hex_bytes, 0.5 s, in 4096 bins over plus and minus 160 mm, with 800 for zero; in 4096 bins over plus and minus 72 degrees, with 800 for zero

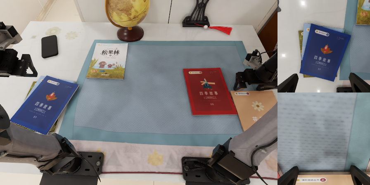R 439 534 336, 0 100 6, 100 0 -3, 92. L -389 368 299, 2 97 25, 100 -1 -5, 91. Camera 545, -2 86 51, 100 2 0

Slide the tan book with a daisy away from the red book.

7BE7FE801800800800000800800800800800800000
